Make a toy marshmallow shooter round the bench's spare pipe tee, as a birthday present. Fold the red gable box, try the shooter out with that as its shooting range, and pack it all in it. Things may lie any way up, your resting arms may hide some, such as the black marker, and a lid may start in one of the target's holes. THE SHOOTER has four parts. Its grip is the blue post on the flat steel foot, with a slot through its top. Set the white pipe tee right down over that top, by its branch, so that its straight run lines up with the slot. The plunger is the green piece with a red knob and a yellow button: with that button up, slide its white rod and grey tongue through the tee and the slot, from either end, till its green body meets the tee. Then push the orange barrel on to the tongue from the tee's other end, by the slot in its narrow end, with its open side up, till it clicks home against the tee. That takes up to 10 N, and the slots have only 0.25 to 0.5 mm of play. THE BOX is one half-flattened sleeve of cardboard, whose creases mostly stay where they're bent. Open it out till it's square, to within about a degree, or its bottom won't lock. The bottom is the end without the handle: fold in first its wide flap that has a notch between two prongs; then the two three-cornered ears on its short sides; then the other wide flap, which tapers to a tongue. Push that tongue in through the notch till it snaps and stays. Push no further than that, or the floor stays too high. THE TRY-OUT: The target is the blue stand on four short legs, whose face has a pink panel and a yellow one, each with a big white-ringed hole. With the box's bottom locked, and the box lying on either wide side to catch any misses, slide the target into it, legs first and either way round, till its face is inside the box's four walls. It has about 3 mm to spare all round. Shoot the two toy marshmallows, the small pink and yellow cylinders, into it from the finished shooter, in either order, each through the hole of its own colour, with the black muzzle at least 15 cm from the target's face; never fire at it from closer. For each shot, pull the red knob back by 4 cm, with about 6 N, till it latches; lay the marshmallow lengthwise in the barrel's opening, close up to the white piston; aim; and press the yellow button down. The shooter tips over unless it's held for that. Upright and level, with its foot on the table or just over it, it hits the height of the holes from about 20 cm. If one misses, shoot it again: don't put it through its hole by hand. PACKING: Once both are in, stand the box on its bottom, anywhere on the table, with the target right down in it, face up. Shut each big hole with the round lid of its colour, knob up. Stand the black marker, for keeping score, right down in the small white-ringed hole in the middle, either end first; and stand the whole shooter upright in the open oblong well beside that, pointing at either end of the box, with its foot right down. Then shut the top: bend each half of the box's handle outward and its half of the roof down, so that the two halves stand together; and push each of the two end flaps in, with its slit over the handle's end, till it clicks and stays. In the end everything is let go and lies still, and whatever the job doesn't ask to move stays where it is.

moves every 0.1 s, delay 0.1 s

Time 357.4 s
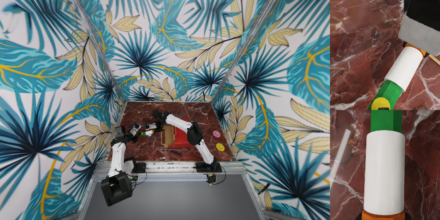C551 R476703346453587484469500595033 L452690337553561559576496436000

L503482504507503500500
L503481505507503500500
L502481505507503500500
L502481505507503499500
L502481505507503499500
L503481505507503500500
L503481505507503500500
L503481505507503500500
L502481505507503499500
L502481505507503499500
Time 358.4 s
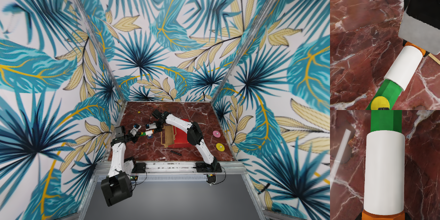C551 R476703346453587484469500595033 L451690337553561559577496436000

L503483505507503499500
L504486503506503499500
L504486503506503499500
L504486503506503499500
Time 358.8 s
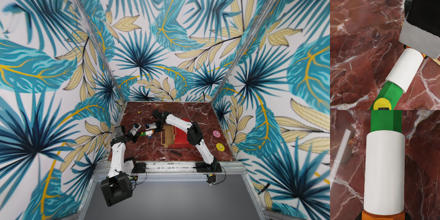C551 R476703346453587484469500595033 L451689338553561560577497436000

L504487503505503499500
L503487503505503499500
L503487503505503499500
L503487503505503499500
L504487503505503499500
L503487503505503499500
L503487503505503499500
L503487503505503499500
L504487503505503499500
L503487503505503499500
L503487503505503499500
L503487503505503499500
L504487503505503499500
L504487503505503499500
L503487503505503499500
L503487503505503499500
L503487503505503499500
L504487503505503499500
L503487503505503499500
L503487503505503499500
L503487503505503499500
L504487503505503499500
L503487503505503499500
L503487503505503499500
L503487503505503499500
L504487503505503499500
L504487503505503499500
L503487503505503499500
L503487503505503499500
L501477503504504500500
L500468502504505500500
L495471500502510504500
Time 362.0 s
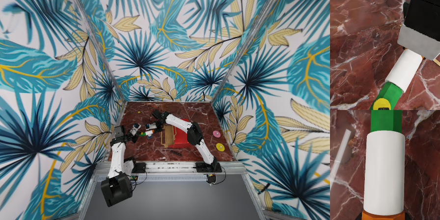C551 R476703346453587484469500595033 L451687338553561560576498435000

L490483495498514506500
L488495490495519508513
L488501487493522509513
L488500484494525511527
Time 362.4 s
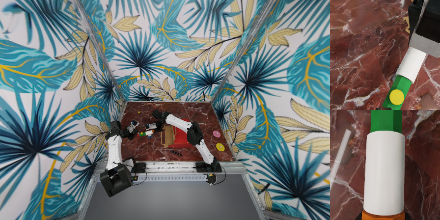C551 R476703346453587484469500595033 L446683339553567552570500429008

L486498484495525513518
L491498486497519509509
L492499485495518508514
L492499486495516507514
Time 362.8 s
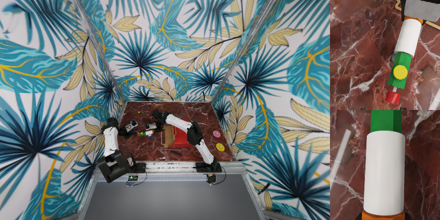C551 R476703346453587484469500595033 L440684336552577537555503416034

L490498489495515507507
L494498491497511504500
L496498491497510503500
L495497492497509502500
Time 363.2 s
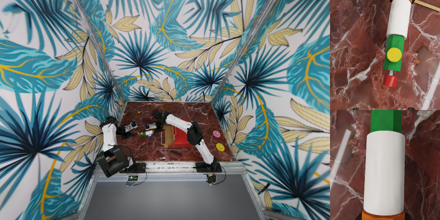C551 R476703346453587484469500595033 L437685334550583527543503410044

L493496494497509503500
L493496494496508503500
L494497493496509503500
L497497493497507501500
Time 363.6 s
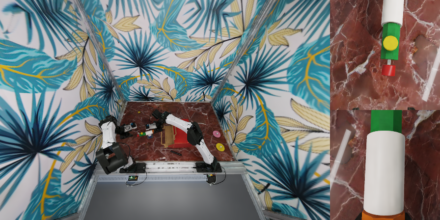C551 R476703346453587484469501595033 L434685333547586520536503407044

L500497494498505499500
L502495495498503498500
L503495497499501498500
L503495498499501497500
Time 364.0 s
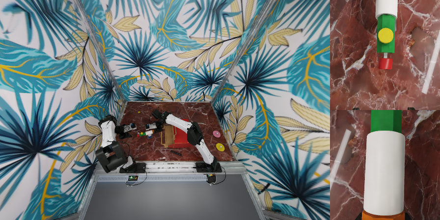C551 R476703346453587484469501595033 L433685332545588517532502405044

L503495498499501497500
L504495498499501497500
L504495498499501497500
L504494499500501496500
L504494499500501496500
